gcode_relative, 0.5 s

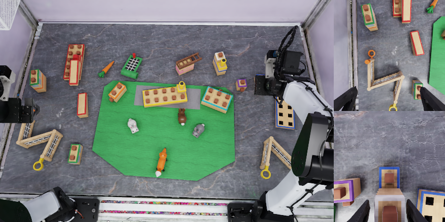R 438 -348 45, 48 0 -88, 0 -100 0, 52. L 266 416 196, 40 -1 -91, 1 -100 1, 92. Camera -1 -28 863, 38 3 -93, 3 -100 -2

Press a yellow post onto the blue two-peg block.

T1 G91 G1 X-16.4 Y39.3 Z48.7 A1.5 B5.3 C0.4 S52.7
